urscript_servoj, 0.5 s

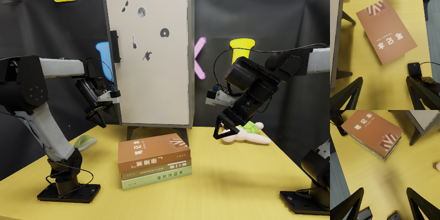R joints 84 64 62 -56 14 22, 72 -128 211, 30 49 -82, 84 -54 -1, 91. L joints -3 72 72 -91 31 94, 172 304 215, -5 -51 -86, -99 12 -2, 91. Camera -411 -2 414, 96 12 -26, 11 -99 -5
servoj([1.4608, 1.1172, 1.0868, -0.9731, 0.2521, 0.3918]) # right
rq_move(3) # right
servoj([-0.0608, 1.2538, 1.2584, -1.5961, 0.5384, 1.6434]) # left
rq_move(5) # left

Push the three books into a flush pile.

halt
